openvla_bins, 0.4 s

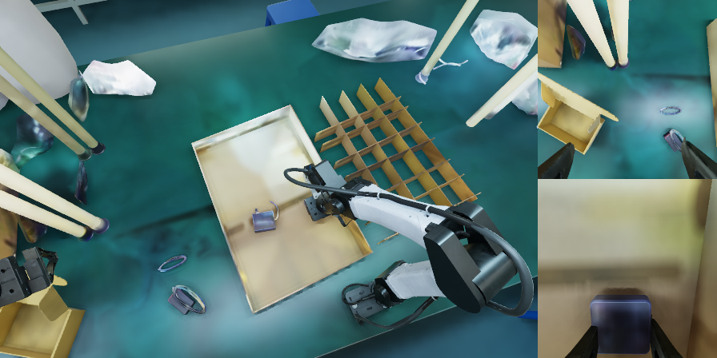R 140 81 840, -13 17 98, 91 -36 18, 43. L -418 152 478, -16 -5 98, 94 -33 14, 92. Camera 819, 0 -42 -91

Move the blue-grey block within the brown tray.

128 128 128 128 129 128 0 128 128 128 128 128 128 255
